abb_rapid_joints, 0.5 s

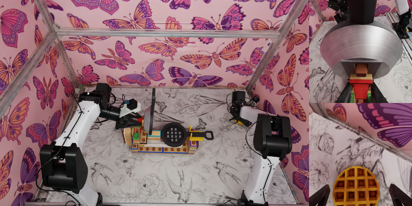R joints -7 123 82 -17 35 41, 488 -456 51, 37 -61 -69, -85 -53 1, 93. L joints -5 94 84 -68 60 81, 311 130 247, 3 -88 -48, -100 1 -9, 31. Camera -116 71 879, 64 -1 -77, 0 -100 1
T_ROB_R: MoveAbsJ [-7.0,122.7,82.1,-16.7,35.3,41.2], vmax, fine, tool0;
T_ROB_R: g_MoveTo 93.4;
T_ROB_L: MoveAbsJ [-5.2,94.2,84.2,-67.8,60.2,81.3], vmax, fine, tool0;
T_ROB_L: g_MoveTo 30.9;

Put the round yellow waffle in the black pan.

T_ROB_R: MoveAbsJ [-7.4,126.5,82.6,-13.6,33.4,39.5], vmax, fine, tool0;
T_ROB_R: g_MoveTo 94.3;
T_ROB_L: MoveAbsJ [-5.6,94.8,84.7,-67.5,60.3,81.3], vmax, fine, tool0;
T_ROB_L: g_MoveTo 29.0;
